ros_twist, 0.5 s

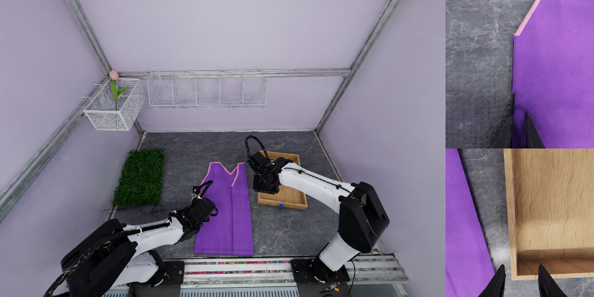R 302 -128 76, 23 -6 -97, -20 -98 2, 36. L 247 162 15, 66 -1 -75, 0 -100 1, 12. Camera -51 57 790, 64 -1 -77, -2 -100 0

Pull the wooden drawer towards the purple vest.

right_twist: {linear: {x: 0.001, y: 0.001, z: -0.001}, angular: {x: 0.00, y: 0.00, z: 0.00}}
right_gripper: {position: 0.036}
left_twist: {linear: {x: 0.000, y: 0.001, z: 0.001}, angular: {x: 0.00, y: 0.00, z: 0.00}}
left_gripper: {position: 0.000}
